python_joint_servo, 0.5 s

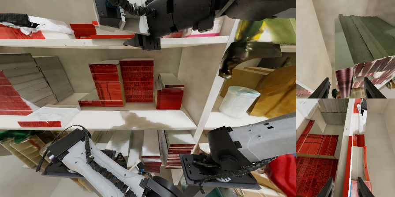R joints 71 52 61 -19 14 -87, 146 62 802, 54 83 -16, 10 12 99, 38. L joints -115 181 63 -50 -45 -80, 94 152 241, 93 33 -15, -15 -3 -99, 56. Camera -138 -12 763, 87 4 -49, 5 -100 0
right.servo_j([1.234, 0.908, 1.072, -0.324, 0.237, -1.517])
right.gripper.move(0.038)
left.servo_j([-2.007, 3.167, 1.104, -0.869, -0.782, -1.403])
left.gripper.move(0.056)

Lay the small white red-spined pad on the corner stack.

right.servo_j([1.112, 0.861, 0.899, -0.053, -0.028, -1.575])
right.gripper.move(0.030)
left.servo_j([-2.109, 3.341, 1.195, -0.999, -0.807, -1.568])
